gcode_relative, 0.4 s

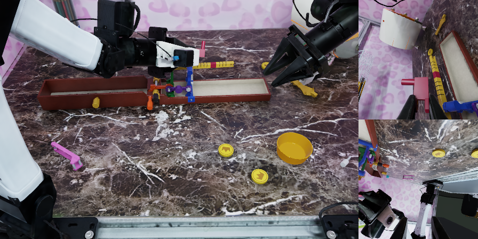R 267 -140 163, -20 77 -61, -91 -38 -18, 27. L 361 29 160, 42 -86 -30, -48 7 -88, 18. Camera -219 45 540, 70 1 -72, 0 -100 -2

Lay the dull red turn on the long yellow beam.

T1 G91 G1 X-0.1 Y-0.2 Z-0.3 A-0.1 B-0.1 C0.1 S27.6
T2 G91 G1 X-38.7 Y-10.5 Z10.8 A1.0 B-12.2 C-9.5 S12.3
